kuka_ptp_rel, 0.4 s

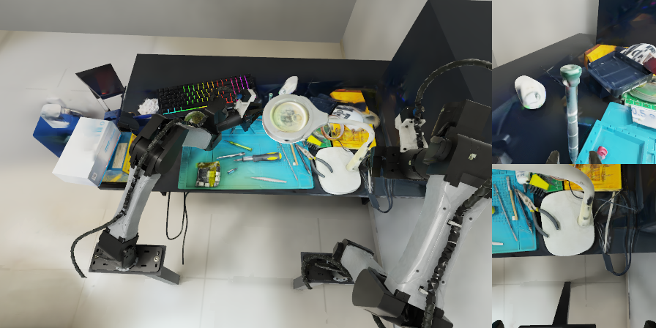R joints -22 63 91 -92 -9 -19, 190 -358 299, 46 -1 -89, -2 -100 0, 93. L joints -29 143 87 51 30 3, 518 -69 76, 51 -86 -8, -86 -51 -1, 21. Camera -118 -35 849, 47 1 -88, 4 -100 1

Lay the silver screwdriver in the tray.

L: PTP_REL {A1 -0.89, A2 5.12, A3 8.09, A4 -2.49, A5 -1.24, A6 -0.35}
L: GRIP(21.6)
